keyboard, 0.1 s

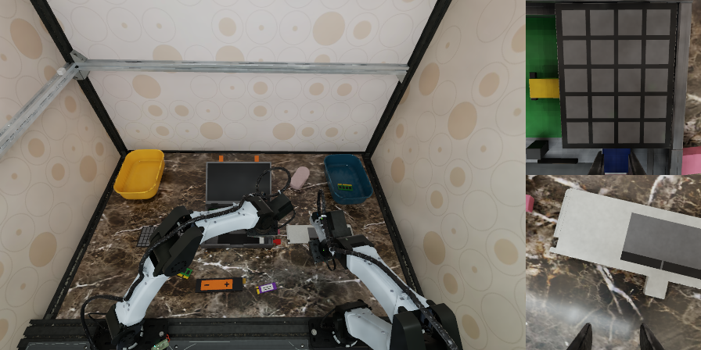R 199 807 367, -12 91 41, 96 1 27, 37. L 14 845 455, -1 94 35, 100 0 2, 17. Camera 875, 2 76 65, 100 -2 0

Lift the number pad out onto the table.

L> s3 x10
